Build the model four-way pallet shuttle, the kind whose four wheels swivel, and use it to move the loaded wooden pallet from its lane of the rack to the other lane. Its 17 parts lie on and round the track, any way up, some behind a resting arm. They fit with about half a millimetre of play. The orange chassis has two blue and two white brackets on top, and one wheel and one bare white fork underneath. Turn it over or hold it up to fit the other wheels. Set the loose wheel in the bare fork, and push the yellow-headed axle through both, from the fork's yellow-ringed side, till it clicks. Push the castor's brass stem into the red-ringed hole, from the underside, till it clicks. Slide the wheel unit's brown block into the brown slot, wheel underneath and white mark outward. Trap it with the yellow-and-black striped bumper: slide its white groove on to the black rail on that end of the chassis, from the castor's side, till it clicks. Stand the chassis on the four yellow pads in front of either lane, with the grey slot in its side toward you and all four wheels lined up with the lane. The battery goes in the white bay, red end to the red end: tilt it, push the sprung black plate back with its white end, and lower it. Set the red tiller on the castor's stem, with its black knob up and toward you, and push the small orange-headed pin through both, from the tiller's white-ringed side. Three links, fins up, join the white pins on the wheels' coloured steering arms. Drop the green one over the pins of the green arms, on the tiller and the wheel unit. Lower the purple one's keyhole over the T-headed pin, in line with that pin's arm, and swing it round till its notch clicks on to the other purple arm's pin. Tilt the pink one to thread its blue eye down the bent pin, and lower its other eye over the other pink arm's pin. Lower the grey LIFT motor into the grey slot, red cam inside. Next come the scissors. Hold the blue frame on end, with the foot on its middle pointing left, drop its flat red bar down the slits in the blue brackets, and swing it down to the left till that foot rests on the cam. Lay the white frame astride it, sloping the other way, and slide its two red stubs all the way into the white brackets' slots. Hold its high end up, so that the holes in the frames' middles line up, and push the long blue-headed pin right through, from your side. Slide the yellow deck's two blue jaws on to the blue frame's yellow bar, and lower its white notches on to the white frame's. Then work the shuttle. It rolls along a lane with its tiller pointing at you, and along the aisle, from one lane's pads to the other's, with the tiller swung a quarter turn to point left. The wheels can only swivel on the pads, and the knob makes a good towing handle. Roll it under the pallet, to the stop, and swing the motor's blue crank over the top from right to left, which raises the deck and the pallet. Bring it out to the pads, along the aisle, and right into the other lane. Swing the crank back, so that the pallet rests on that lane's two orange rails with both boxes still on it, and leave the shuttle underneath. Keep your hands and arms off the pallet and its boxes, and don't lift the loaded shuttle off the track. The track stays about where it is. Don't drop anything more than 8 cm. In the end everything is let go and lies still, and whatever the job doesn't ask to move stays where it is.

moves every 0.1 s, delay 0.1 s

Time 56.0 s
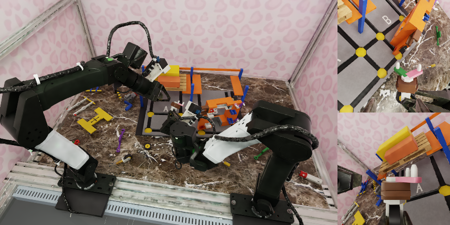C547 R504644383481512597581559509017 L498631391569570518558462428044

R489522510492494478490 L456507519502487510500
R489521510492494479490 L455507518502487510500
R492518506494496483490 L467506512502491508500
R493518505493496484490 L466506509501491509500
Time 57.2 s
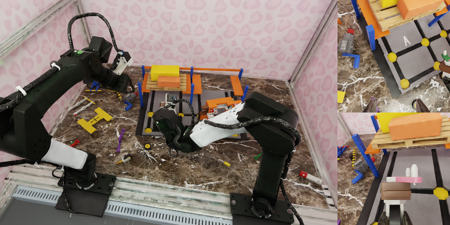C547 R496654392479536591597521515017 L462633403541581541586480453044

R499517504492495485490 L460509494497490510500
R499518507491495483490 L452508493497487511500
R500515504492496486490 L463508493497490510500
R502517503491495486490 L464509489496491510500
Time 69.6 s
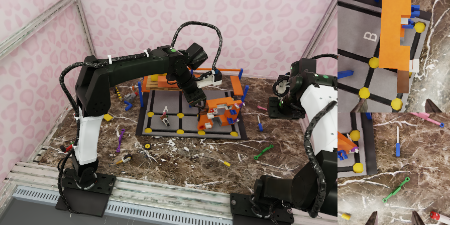C547 R596636370511591541599494486037 L534641395547587512523501403064

R500503496499498505500 L508495501500503500500
R499503496499498505500 L509495501500503500500
R500502496500499505500 L510495501500503499500
R500501496500499505500 L510496501500503499500
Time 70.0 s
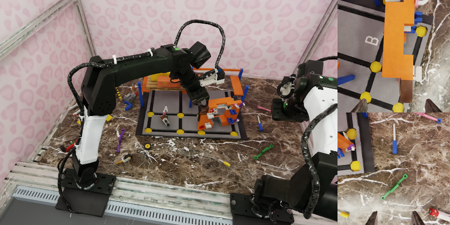C547 R598636368511591541599495484037 L537641397547587512523501403064

R499502497500499505500 L508496500500503500500
R497503500500498505500 L507495499500503499500
R496503502500497505500 L504495497500503500500
R495503502499497504500 L503495496500503500500
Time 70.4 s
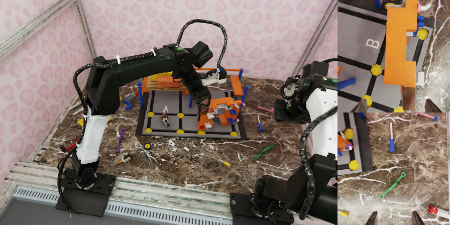C547 R599636366511591541598496482037 L538641398547587512523501403064

R495503502499497504500 L503495496
R495503503499497504500 L503495497501503499500
R496503503500498504500 L503496497
R498502503 L501497498
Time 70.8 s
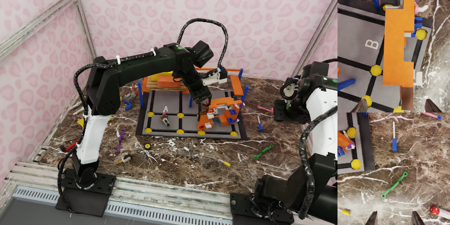C547 R598636366509591541599498483037 L539641397547587511522501402064

R499501502 L501498499
L500498500
L500498500
L500498500
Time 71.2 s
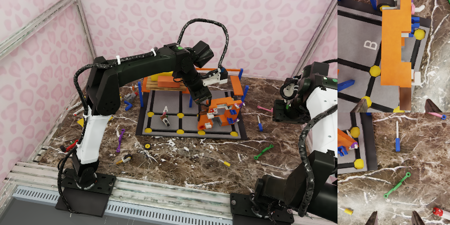C547 R598637367506591541599501484037 L539641397548587511520501402064

L500498501
L500498501
L500498501
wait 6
L506508502
L510515503
L511517504
L513522503
L512524502
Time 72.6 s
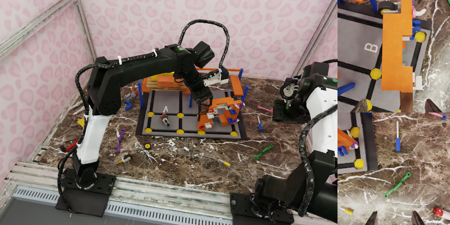C547 R598637367506591541599501484037 L541642398549587511520501402064

L511523502
L508520501
L507520501
L506520501
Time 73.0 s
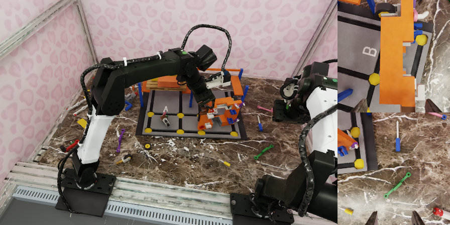C547 R598637367506591541599501484037 L543645398549586511520502402064

L506522501
L504521500
L504521500
L504520500
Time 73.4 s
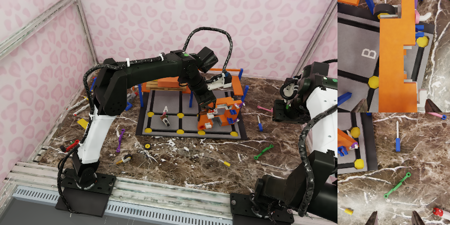C547 R598637367506591541599501484037 L545647399550586511519502402064

L503520500
L502520499498499502500
L500518499498499502500
L500517499498499502500
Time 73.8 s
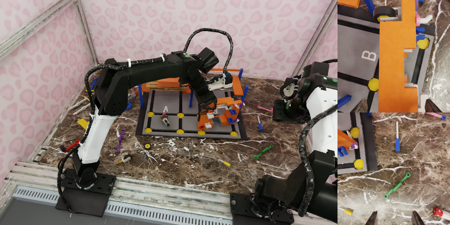C547 R598637367506591541599500484037 L546647399550586512519502402064

L499517498498499503500
L499517498498499503500
L499515498498499502500
L499511499
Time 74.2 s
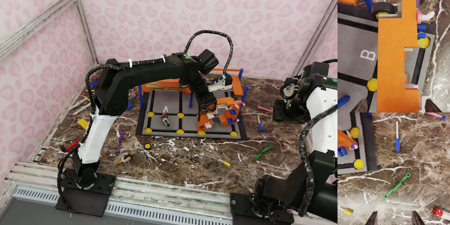C547 R598637367506591541599500484037 L546650399549586511519502402064

L500504500
L501499501
L501498500
hold
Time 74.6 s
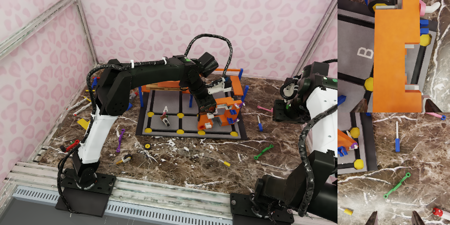C547 R598637367506591541599500484037 L546652399549587511520501402064

hold
hold
L500499500500500501460
L500499500500500501460
L500499500500500500460
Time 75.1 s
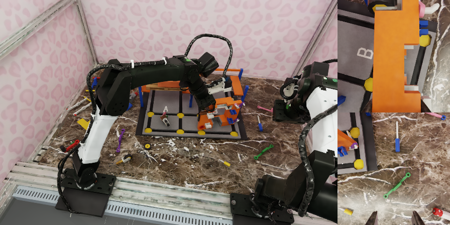C547 R598637367506591541599500484037 L546652398549587511520501402044

L500499501500500500460
L500499501500500500460
L500499500500500500460
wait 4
R497495513506496500516 L499487500
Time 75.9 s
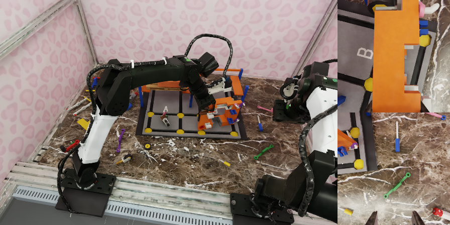C547 R598637367506591541599500484037 L546652398549587511520501402043

R494491525512493500516 L499476500
R490485538518489500509 L499464500
R486482544521486500500 L500454500
R486486534517488500500 L502459501502500496490
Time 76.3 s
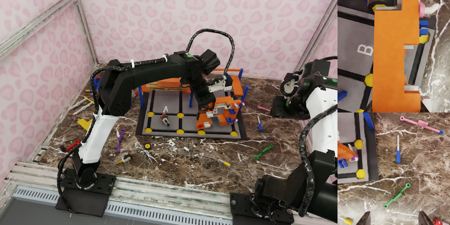C547 R598634373506586550599501488052 L545648398545589509520500402043

R485483535518487500500 L495461497500496496490
R483479536520486500500 L487466492497493498490
R479473540523484500500 L478466487495488498490
R477470542525482499500 L473460485495485496490
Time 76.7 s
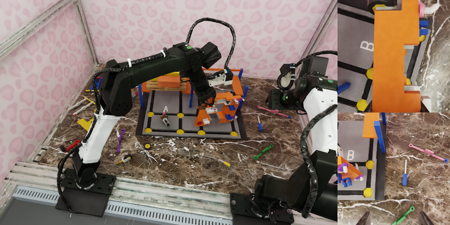C547 R595630382500577564600501498052 L542644397542591508524497403043

R475466540526481499500 L469455483496483495490
R474464538526481498500 L466452481497482494490
R472461534526481498500 L466455482497482494490
R471460531527480497500 L465463481496482495490
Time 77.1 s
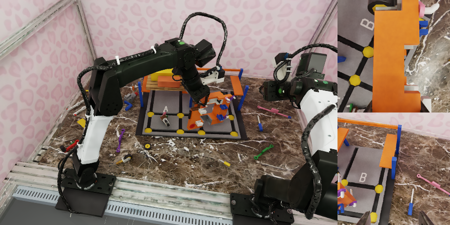C547 R590622393491561578599498513052 L533638392537592507539491408043

R471459527527480497500 L464470482496481496490
R470458523527480496500 L464474482496481497490
R468456519527480495500 L463476482496481497490
R466455516527480495500 L464476482497481496490
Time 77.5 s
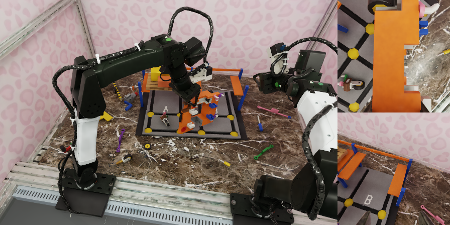C547 R583613400479543588596491527052 L522634386534594508555487418043

R466456512527480495500 L464478482497482496490
R466456508527480494500 L465481483497482496490
R466457504527480494500 L471484486498485496490
R465457501527481493500 L476487489499487497490
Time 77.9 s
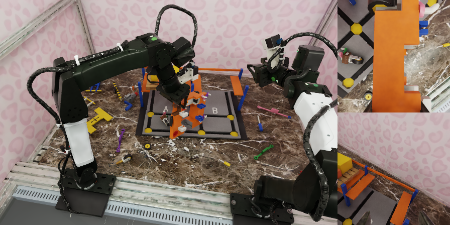C547 R575602404466524591590480539052 L511631380531595508568483429043

R465458496527481493500 L485488493501491497490
R465459493527481493500 L491489497502494496490
R466461489526482492500 L495489499503497496490
R466462487526482492500 L496489500503498495490
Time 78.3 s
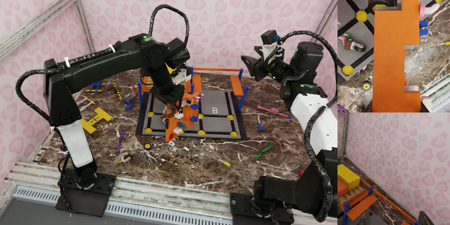C547 R567592404452506587581465547052 L507630378529595508574483436043

R467465483526482491500 L497488500503499495490
R468468481526482491500 L497488500503499495490
R469471478526483491500 L499488501503499495490
R469472475526483491500 L500492502503500496490
